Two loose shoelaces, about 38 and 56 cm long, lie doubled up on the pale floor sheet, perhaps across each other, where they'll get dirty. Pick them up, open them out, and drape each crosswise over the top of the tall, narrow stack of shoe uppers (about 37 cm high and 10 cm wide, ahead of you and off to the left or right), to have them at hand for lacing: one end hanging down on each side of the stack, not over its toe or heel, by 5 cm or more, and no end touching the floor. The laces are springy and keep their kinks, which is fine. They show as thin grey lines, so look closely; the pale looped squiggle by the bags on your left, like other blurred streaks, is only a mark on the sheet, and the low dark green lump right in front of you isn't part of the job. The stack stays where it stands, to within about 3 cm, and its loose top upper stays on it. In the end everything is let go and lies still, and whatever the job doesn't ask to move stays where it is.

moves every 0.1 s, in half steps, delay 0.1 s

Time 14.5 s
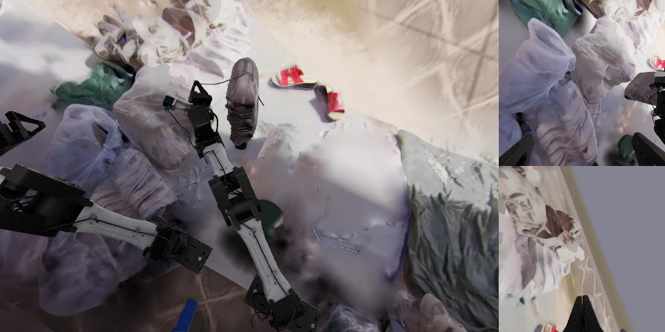C570 R455676391482494598536407501003 L364638322513581558589465529094

R500510500
R500508500
hold
hold
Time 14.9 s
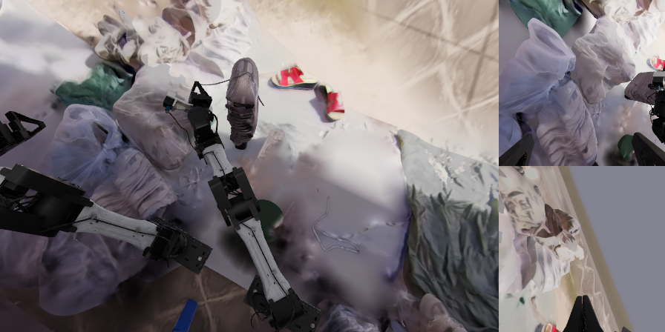C570 R455677391483494598537407500003 L364638322513581558589465529094

hold
R500498500500500500526
R500498500500500500526
R500498500500500500518
hold
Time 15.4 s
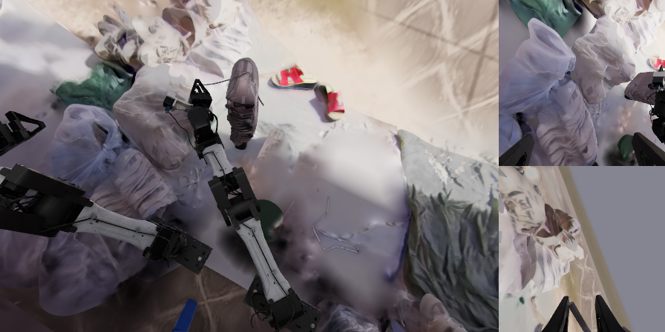C570 R455677391483494598536407500027 L364638322513581558589465529094

hold
hold
R505476473
R509454449
R508394447
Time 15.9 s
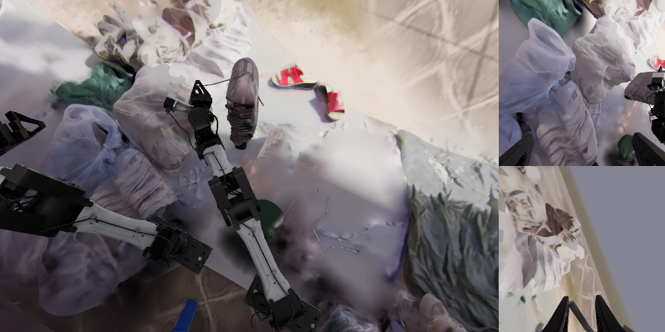C570 R456680389483497599535406503027 L364638322513581558589465529094

R501300466510500506500
R506230484519500511500
R515226486516500510500
R563292478507500505500
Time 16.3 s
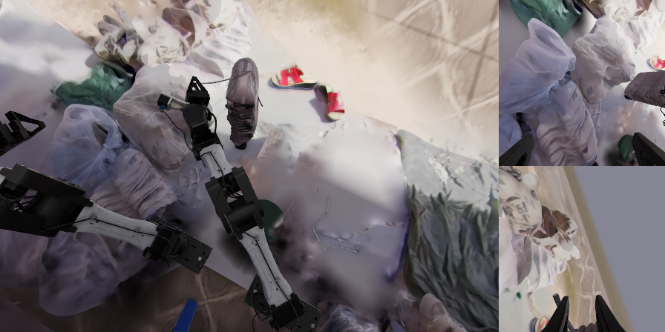C570 R456659384483495598536407501027 L364638322513581558589465529094

R605366478
R650446479489500496500
R683486483488500497500
R688498480490498498500
